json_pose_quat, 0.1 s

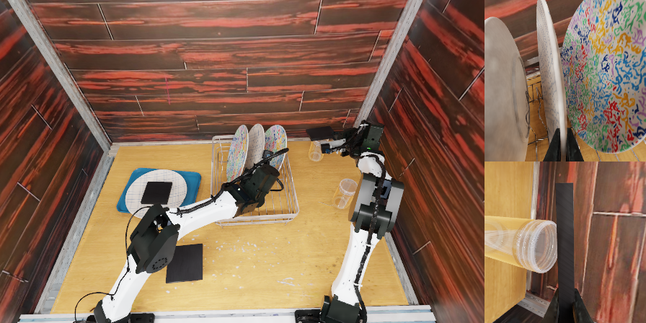R 620 -439 164, 86 32 -40, 37 13 92, 12. L 453 -120 170, 90 -11 -41, -23 -94 -26, 6. Camera -110 -69 898, 64 0 -77, -2 -100 -2
{"right": {"position": [0.620, -0.439, 0.164], "rotation": [0.312, 0.480, 0.684, 0.452], "gripper": 0.012}, "left": {"position": [0.453, -0.120, 0.170], "rotation": [0.047, -0.823, 0.173, -0.539], "gripper": 0.006}}

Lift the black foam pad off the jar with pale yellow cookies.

{"right": {"position": [0.617, -0.436, 0.163], "rotation": [0.308, 0.487, 0.685, 0.446], "gripper": 0.000}, "left": {"position": [0.456, -0.117, 0.203], "rotation": [0.029, -0.811, 0.145, -0.566], "gripper": 0.000}}
